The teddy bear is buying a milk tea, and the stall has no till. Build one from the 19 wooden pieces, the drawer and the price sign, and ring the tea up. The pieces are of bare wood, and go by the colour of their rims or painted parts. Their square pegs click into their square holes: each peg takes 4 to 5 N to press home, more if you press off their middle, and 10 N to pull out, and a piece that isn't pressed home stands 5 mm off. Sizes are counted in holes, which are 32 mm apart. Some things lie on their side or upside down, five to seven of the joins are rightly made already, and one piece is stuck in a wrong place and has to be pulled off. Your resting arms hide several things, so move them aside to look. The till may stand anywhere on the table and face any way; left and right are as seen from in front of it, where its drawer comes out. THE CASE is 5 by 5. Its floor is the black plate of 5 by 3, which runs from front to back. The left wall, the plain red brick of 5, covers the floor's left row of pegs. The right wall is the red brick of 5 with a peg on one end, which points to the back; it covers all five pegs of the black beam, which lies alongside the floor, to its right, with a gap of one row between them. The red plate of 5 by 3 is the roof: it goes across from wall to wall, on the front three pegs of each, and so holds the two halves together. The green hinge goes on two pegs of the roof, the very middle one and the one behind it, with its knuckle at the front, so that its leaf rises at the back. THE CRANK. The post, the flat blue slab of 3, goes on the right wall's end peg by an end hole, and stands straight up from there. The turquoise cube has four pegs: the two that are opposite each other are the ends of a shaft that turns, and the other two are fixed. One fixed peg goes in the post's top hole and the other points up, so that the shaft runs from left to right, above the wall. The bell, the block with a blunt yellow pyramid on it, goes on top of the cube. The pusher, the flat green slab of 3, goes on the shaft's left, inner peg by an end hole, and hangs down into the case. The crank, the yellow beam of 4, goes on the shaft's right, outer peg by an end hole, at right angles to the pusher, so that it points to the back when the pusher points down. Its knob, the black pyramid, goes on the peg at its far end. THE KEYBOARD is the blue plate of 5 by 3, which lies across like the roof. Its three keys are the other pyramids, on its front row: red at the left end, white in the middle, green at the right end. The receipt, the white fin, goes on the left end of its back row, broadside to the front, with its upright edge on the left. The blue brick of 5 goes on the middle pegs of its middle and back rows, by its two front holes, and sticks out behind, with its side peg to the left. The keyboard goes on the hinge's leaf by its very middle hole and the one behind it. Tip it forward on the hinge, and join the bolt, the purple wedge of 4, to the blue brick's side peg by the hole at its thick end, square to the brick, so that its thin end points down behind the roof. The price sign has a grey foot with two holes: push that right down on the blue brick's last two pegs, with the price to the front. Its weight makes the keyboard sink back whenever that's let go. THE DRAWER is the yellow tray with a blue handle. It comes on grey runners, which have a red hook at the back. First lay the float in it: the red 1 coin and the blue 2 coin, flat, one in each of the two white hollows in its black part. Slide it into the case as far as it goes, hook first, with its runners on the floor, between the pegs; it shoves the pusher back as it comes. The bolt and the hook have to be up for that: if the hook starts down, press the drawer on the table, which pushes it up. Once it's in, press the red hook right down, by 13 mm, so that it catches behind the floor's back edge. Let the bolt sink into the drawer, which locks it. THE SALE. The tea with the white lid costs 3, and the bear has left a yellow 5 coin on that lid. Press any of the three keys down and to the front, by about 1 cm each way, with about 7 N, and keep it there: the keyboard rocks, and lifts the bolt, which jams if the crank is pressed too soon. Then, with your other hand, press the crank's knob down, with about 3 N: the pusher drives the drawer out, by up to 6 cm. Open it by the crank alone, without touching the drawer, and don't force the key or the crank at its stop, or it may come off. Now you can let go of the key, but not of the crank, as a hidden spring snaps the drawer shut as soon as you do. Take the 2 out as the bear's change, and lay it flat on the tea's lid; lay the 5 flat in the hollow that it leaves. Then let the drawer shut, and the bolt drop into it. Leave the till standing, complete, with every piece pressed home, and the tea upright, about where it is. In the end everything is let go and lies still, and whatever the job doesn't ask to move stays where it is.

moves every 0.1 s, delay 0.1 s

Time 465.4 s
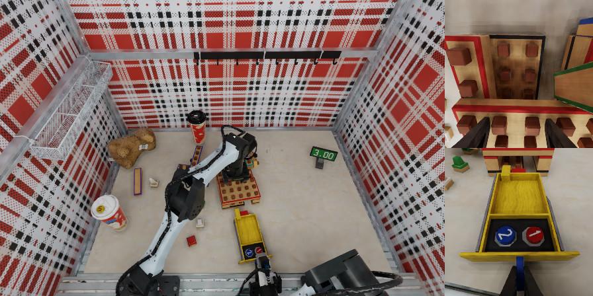C550 R532713300484549586598499518008 L514703375500600500598500519057

L499498498
L499498498
L498498498499499500474
L498498498499499500474
L499498498499499500486
L499495499499500499487
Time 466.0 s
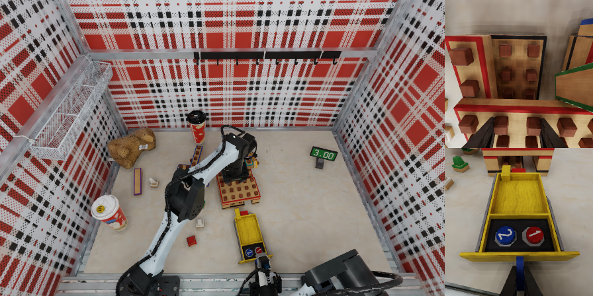C550 R532713300484549586598499518008 L514703375499600501598501519045

L499495499499500500487
L499495498499500500487
L499495498
L499495499
L499496499
L499496499
L499495499
L499495499
L499495499
L499495499
L499495499
L499495499
L499496499
L500496499
L501497500
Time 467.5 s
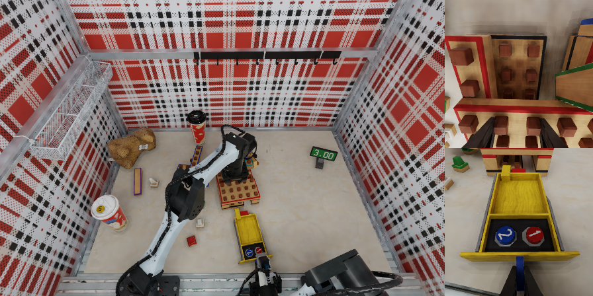C550 R532713300484549586598499518008 L513703375498600500598502519045

L501497501
L501497501
L501497501
L501498501
L502498501
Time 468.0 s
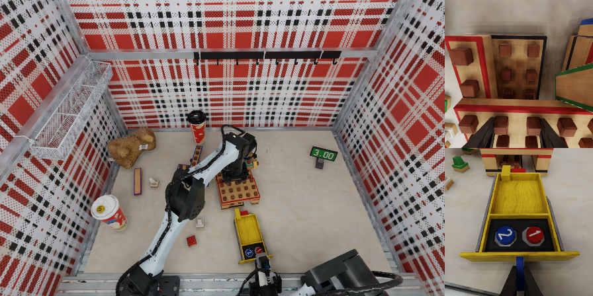C550 R532713300484549586598499518008 L513703374498600499598502519045

R497499505 L500503499499500500490
R493499510501501500493 L498508496497500502490
R493499512 L498513493496500503490
R493499513 L497517491494501503490
R494499508 L497517491494500503490
